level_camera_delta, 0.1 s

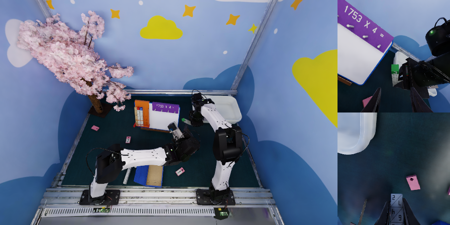R 163 771 538, -11 97 20, 18 22 -96, 16. L 85 671 438, 9 19 98, 82 -57 4, 42. Camera 894, 1 78 63, 100 -1 0

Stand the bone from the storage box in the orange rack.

R500498489497500499484 L500501499501497499501
